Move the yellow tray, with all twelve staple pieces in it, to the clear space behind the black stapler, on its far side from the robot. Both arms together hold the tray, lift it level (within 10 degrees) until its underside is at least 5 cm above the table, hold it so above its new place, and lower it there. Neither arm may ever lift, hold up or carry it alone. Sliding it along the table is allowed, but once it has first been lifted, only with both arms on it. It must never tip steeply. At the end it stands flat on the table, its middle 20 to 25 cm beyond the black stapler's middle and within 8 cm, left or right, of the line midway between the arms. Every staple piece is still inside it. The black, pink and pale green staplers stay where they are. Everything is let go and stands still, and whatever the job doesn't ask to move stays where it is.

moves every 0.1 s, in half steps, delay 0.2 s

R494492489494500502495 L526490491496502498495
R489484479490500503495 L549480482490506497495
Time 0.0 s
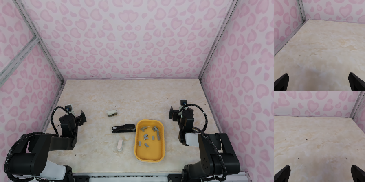C550 R566698381508533594600494493094 L398701374470533590595504530094

R484472469486500505492 L569468475489508496491
R479468466485500507494 L568464471486504495494
R478476464479502506500 L565472470481500495500
R488490474481504505500 L539486478483496498500
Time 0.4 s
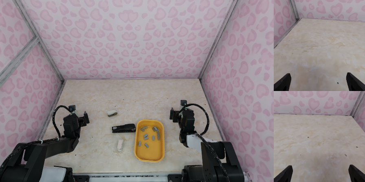C550 R565695377507537593600495494086 L407698371477536590597504523086

R488494471481504505495 L538492474482496499495
R489496466479506506495 L543494470480496497495
R482484461479504506500 L560480467482498496500
R487478473486504505500 L543474477489496496500
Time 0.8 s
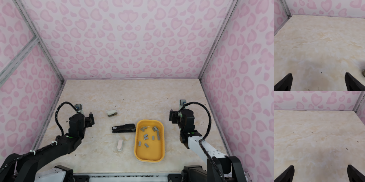C550 R562693372506545589600497496081 L418696367482544588598504518081

R488482471485506504494 L537480476489494499494
R488492464481506505494 L541488471486494498494
R483488458481504505500 L559482468486498498500
R490482467488506504500 L541482478489496499500
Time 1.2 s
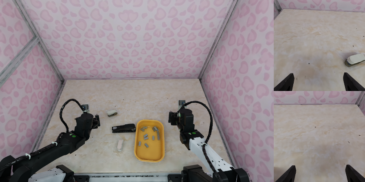C550 R558692367504552585600499496076 L429694363487551585599502514076

R490486467486506505495 L536488478487494500495
R486490463484506505495 L541496474486494501495
R483488458481506505500 L560492469484498499500
R489484469488506504500 L543490477489496499500
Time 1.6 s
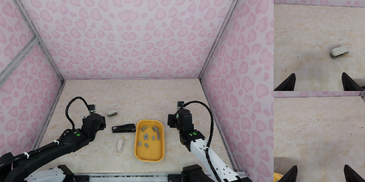C550 R555691362503559581600501496071 L440692359492556582600501510072

R492490466487506503494 L539492478489494499494
R491494462485506504494 L542494476488494501494
R484492457482506503500 L559494472486498501500
R490488467488506504500 L544492479490498500500
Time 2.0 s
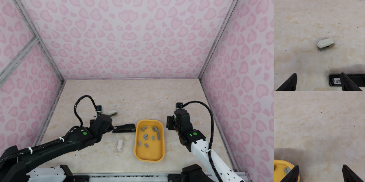C550 R552691357501566576600502496066 L451692355496562578600499506067

R492492466488508504494 L539496478490496500494
R492498460485508504494 L545500476488498501494
R486498455485506504500 L564500471486500501500
R493492468490506503500 L549498478488500501500
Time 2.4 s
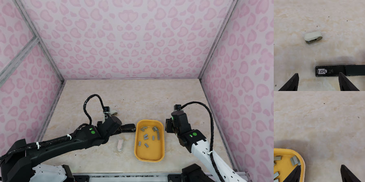C550 R549692351500571570600505496061 L461692351500567574600497503061

R496498468488508501495 L544502479487500500495
R494502466487508503495 L549508472484502499495
R487504460485506504500 L567512469484504499500
R493502470488506501500 L552510473487504500500
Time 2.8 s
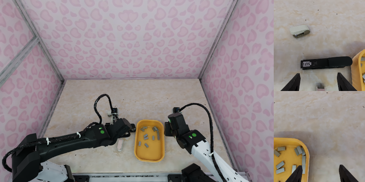C550 R546693345498577564600506496056 L472692347503571570600496500057

R495504471487506503500 L551514474487502500500
R497508472487508503500 L546516475484502499500
R493510470487506503500 L555516476484502499500
R489510473487504503500 L549516475487504500500
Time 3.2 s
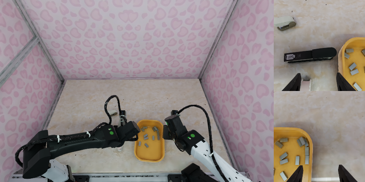C550 R544695340497581559600508494055 L483695343507575565600494496056

R494506479491504502500 L529510483490502500500
R497506482491504502500 L520510487491502502500
R496506485493502500500 L517510489492500503500
R496508485493502500500 L520510490494502502500
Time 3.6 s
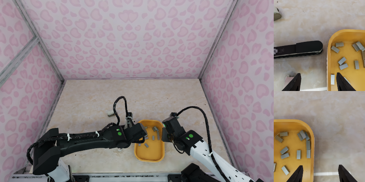C550 R542697337496584554599509493055 L491697340511579561599491494056

R496508485493500500500 L516510491494502502500
R497508487493500500500 L513508490494502502500
R499510486493500500500 L515504493
R498512484492500499500 L518504494
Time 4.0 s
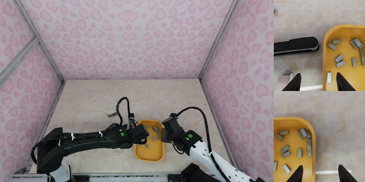C550 R541698336496585553599510492055 L493699339511581558599491493056

R499514483492500499500 L518504494497500502500
R501514484492500499500 L512502496
R502512486493500498500 L504500499
R503512488493500498500
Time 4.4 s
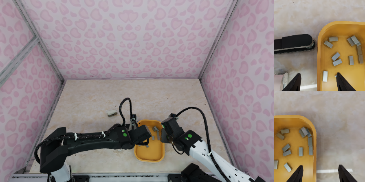C550 R541698336495585552599511492055 L496701338512581557599490493056

R505510486493500498500
R505510486493500498500
R506510488495500496500
R504508489495500496500
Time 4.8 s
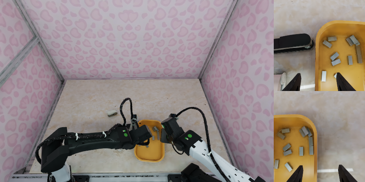C550 R540699335494586551599512492055 L497701338513581557599490493056

R502506493 L494502499
R502504496 L496502498
hold
hold
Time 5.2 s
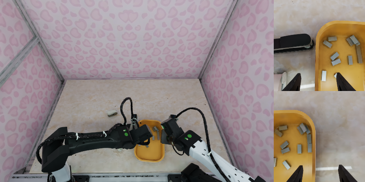C550 R541700334495587549599510491055 L497701338512582556599491493056

hold
hold
R490502493 L498500494
R479506486 L493504488
R477522490502504499500 L494522492500502500500
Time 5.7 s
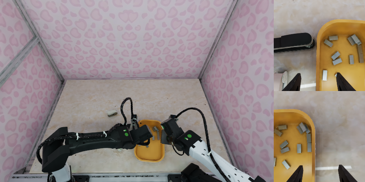C550 R541700333495587549599510492055 L497701337511582556599491493056

R487538500502510499500 L493540498
R497530510504512499500 L491538502
R497522520507510502500 L498540504
R492514526511508504500 L502540509
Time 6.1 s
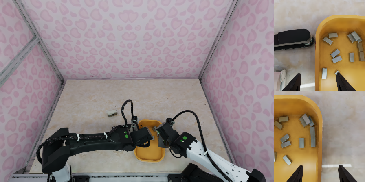C550 R537705330496589546599509493055 L497703336511582556599491492056

R492518526510506503500 L501542512
R495514524508504501500 L497538510
R494508525510504503500 L497532510
R497504525510504503500 L497528510
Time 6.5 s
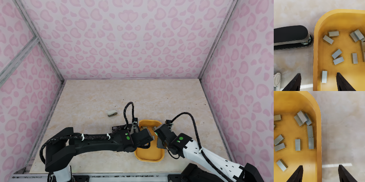C550 R537710331497589545599508490055 L498708336512582556599491492056

R497508522508504501500 L496530511
R499508521508502501500 L493532510
R499508521508502501500 L492532509
R500506523508502501500 L493530508
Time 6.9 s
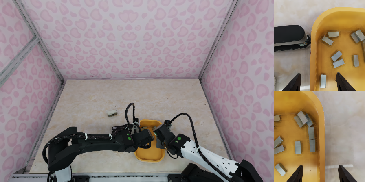C550 R536713332496589546599509491055 L499710337512582556599490492056

R500500520506504501488 L494524505498504501488
R502496519506502501488 L491520504498504501488
R501492517506502501494 L490516503498502501493
R502492516506502501500 L490516503
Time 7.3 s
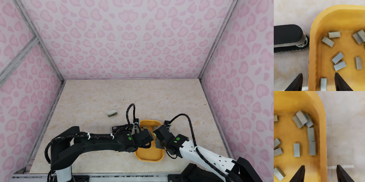C550 R535715333496588546599509490047 L499712338512582556599490492047

R501492514506502501500 L490514500
R501492514506502501500 L490514500
R501492512506500501485 L490512500498502501485
R500494510504500499485 L496506501498502501485
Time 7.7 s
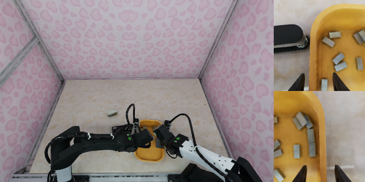C550 R535714333496588547599510489044 L499713338512582556599491492044

R499496506504500499492 L500502500500502500492
R501496504
hold
hold
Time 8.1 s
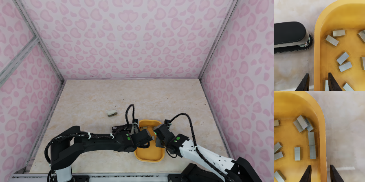C550 R536714335496587549599510490029 L498714338512582555599491491030

R500498500500500500487 L499498498500500500487
R499498498500500500487 L499498498500500500487
R499500498500500500493 L500498500500500500492
hold
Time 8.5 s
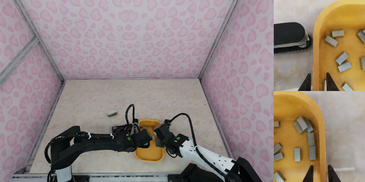C550 R536714335497587549599510490020 L498714339513582556599491491021

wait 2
R500500500498500501492 L499498498500500500492
R500500500498500501492 L500498500500500500492
hold
R496500498
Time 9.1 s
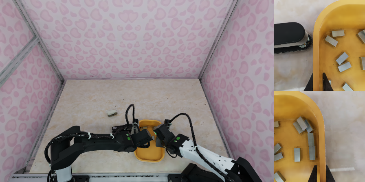C550 R536714335497587549599509489010 L498714339512582556599491491010

R496498498
hold
R497500500500500503492 L502498499500500500493
R496500498498500501492 L502498499500500500493
R494498499500498503495 L504498499
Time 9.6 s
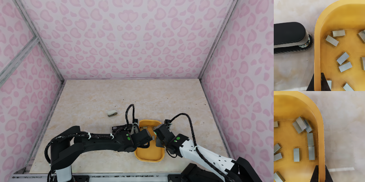C550 R536714335497587549599509489007 L498714339512582556599492491006

R494498499500500503495
R496498501500500503495
R494498499
R496498501
R496498501
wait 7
R498488501 L501488502
R500476500 L500476500
R500452500 L500454500
R498432504 L498432501
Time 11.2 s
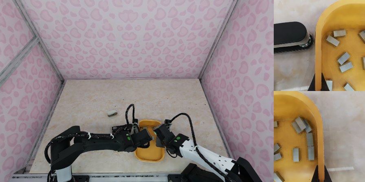C550 R536713335498587548599509489006 L498714338512583555599492491005

R494412512 L493410510
R490400520 L491398517
R480408550504498502495 L481406545
R470420576 L471418570503498500496
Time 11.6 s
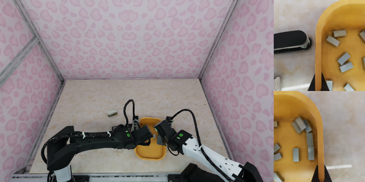C550 R537704335499588548599508488006 L498705339512583554599492491005

R462454592502496503495 L466450584
R462476592502494503495 L467474585501498502496
R468492580504494502495 L475488572
R472496582504494502495 L479494574
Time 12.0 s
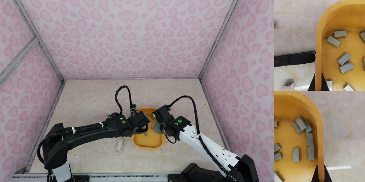C550 R533692346498588547599508489006 L494693349511583555599492492005

R474500585504496502495 L481498580502500499496
R476500584504496499495 L484498578
R477498588506496501495 L484498581503498498496
R477496588506496498495 L485498582
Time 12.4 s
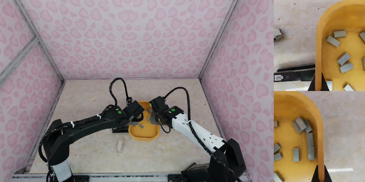C550 R528692358496589546599509492006 L489692360509584554600493495005

R480496586506496498495 L488498580
R477498588507496500495 L486498584505500496496
R478500590506496498495 L486500584505500496496
R480500586506496498495 L488500580504498495496
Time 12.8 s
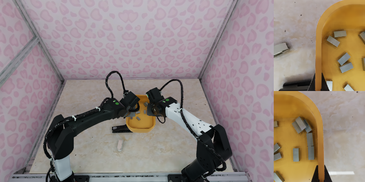C550 R523692370494589546599510494005 L484692372507584554600493497005

R478500587506496498495 L486502581
R478500587506496498495 L488502583
R482502582 L488502577502500496496
R480508583 L487508578
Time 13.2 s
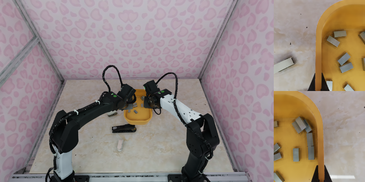C550 R519692383493588546599510496005 L480692384506583555600493499005

R479514581502498499495 L485516577
R479518574 L486518571499500496496
R481520567502498499495 L489520564
R487518555 L493518553
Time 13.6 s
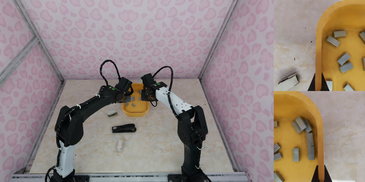C550 R515693397492588548599510498005 L476693397505583556600494500005

R488514550 L495514546499500496496
R489512541500498497495 L495514539
R495510529 L499512526
R495510524 L501512522
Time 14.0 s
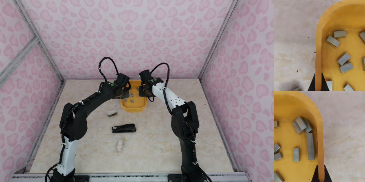C550 R512695406492588548599510498005 L474695406505583556600494501005

R497510520 L502510519
R495510524 L501510522
R497512522 L501512522
R496512521 L503512520
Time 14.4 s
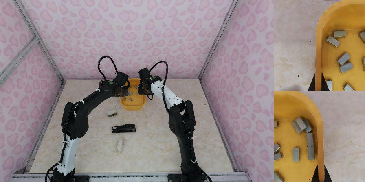C550 R511695409492588547600510499005 L472695409505583556600493502005

R496512521 L503512520
R498510517 L504510515
R500510513 L504510509
R500510507 L506510505
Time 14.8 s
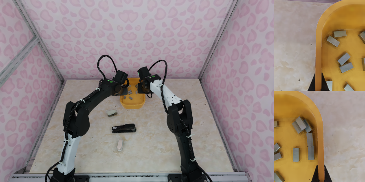C550 R510695412492588547600509499005 L471695412505583556600493502005

R502510506 L506510505
R502510506 L506510505
R500510507 L506510505
R499510506 L506510505
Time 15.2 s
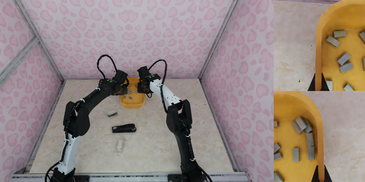C550 R510695413492588547600509499005 L471696413505583556600493502005

R499506506 L505506504
R502500506 L505500504
R502498506 L505496504
R501496504 L505496504
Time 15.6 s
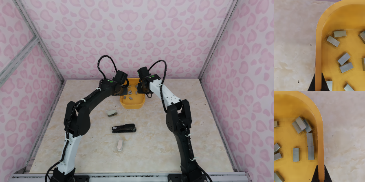C550 R510697413492588546600509499005 L471697413505583555600493502005

R501496504 L504496502
R501496504 L504496502
R501496504 L504496502
R500498503 L503496500
L503496500
L504496499
L503498498
hold
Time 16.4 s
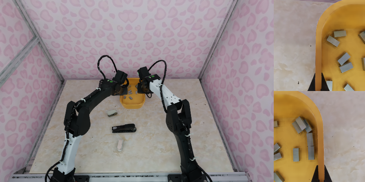C550 R510697413493588547600509499005 L472697413506583556600492501005

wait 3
R499514498 L500512497
R499526498 L500524497
R500546497 L500546497
R503558498 L500558497
R504558499 L500558500
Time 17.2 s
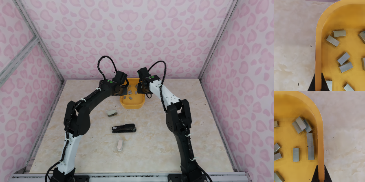C550 R510699414492588547600509499005 L471699414505583556600492501005

R504550499 L502550503
R504540499 L504542505
R504534502 L504536505
R506530501 L502532506
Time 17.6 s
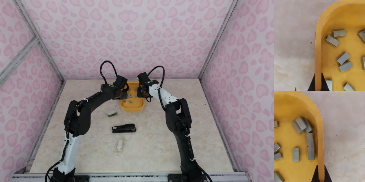C550 R510708413491588547599510500005 L471708413505584555600493502005

R504528499 L501528504
R503530498 L501530502
R502526496 L500526500
R502526496 L500528500
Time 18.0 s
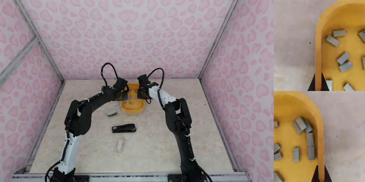C550 R510711414492587548600510500005 L471711413506583556600492501005

R502530496 L499530498
R502532496 L499532498
R501528494 L498528497
R501526494 L498526497
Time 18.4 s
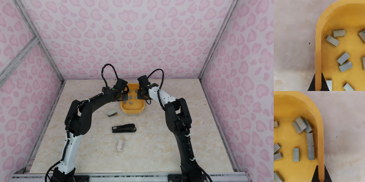C550 R510712414492587549600509500005 L471713414506582556600492501005

R501524494 L496524495
R502524493 L496522495
R501524492 L496524495
R500524493 L495522494
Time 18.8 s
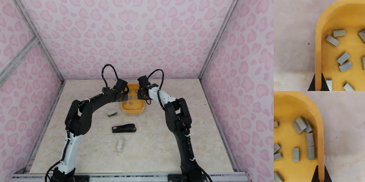C550 R510713414492586550600509499005 L472713414507582557600491501005

R500520493 L496520495
R501516494 L496514495
R501514494 L496514495
R501514494 L496514495
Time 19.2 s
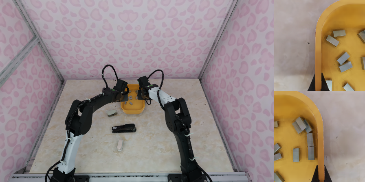C550 R510714414492587549600509499005 L472715414507582557600491501005

R504498499500500500495 L490500500501496504496
R506482505503500498495 L485484507505496506496
R505482504503500498540 L486486505504498505540
R504484505503500498540 L486486505502498506540
R506484501503500498540 L488486501502498506540
R507480500502500496518 L488486501503498508519
R509470496502500496511 L486476498502498509513
R513464490501500494500 L484468495502498509500
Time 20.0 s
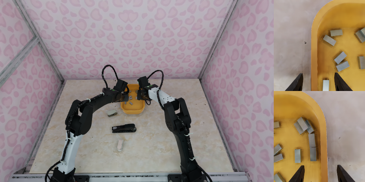C550 R509715415490586550599511499055 L473715414510582556599488500054

R515438483501500494500 L481442485502498509500
R519412475500500493500 L477416477502498509500
R521384469502500493500 L475388471503498510500
R523354470506500495500 L473362471506498508500
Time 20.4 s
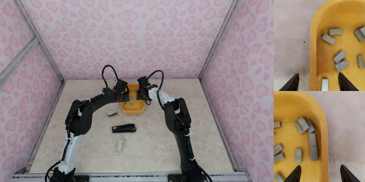C550 R509715414490587548599512499061 L473715413510583555599487500062

R521362479509500496500 L476376478509498508500
R518368481509500496500 L478386484509498508500
R522388476506500495500 L475398484507498510500
R521414474502500493500 L475416487506498511500
